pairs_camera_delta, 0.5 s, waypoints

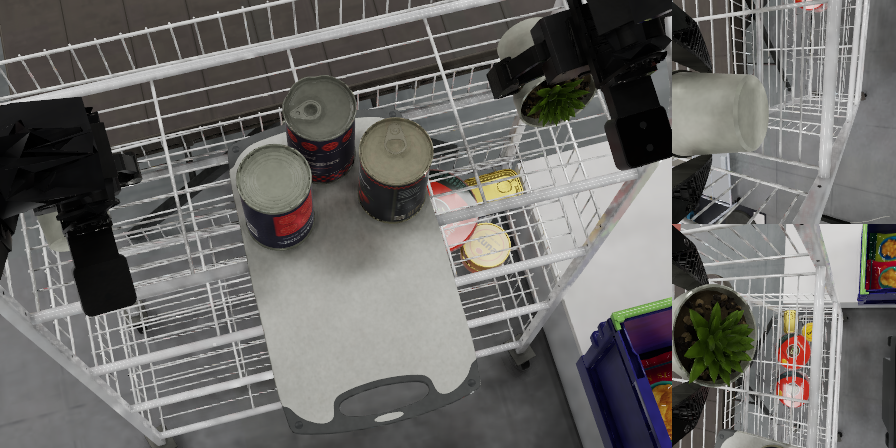R 216 -150 1090, -7 12 99, -95 29 -10, 81. L -280 -32 1084, -27 9 96, -92 26 -29, 81. Camera 1093, 0 -33 -95

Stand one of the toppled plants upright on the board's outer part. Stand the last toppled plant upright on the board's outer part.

R: position x=-22 y=+61 z=-41 rotation rx=-17.7 ry=-5.6 rz=+29.9 grip=-41 | L: position x=+59 y=+29 z=-53 rotation rx=+19.1 ry=+5.8 rz=+8.1 grip=-41
